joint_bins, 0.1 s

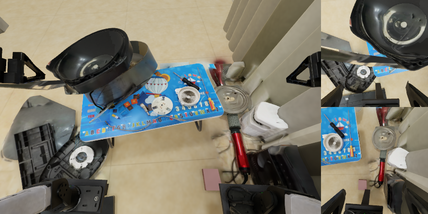R joints -10 79 97 -84 -5 -13, 282 -341 290, 43 2 -90, 8 -100 1, 87. L joints 13 78 98 -85 7 12, 273 351 300, 45 -2 -89, -2 -100 1, 92. Camera 63 2 542, 47 3 -88, 3 -100 -2

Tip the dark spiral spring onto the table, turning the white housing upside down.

135 129 123 132 132 119 232 128 128 128 128 128 128 255
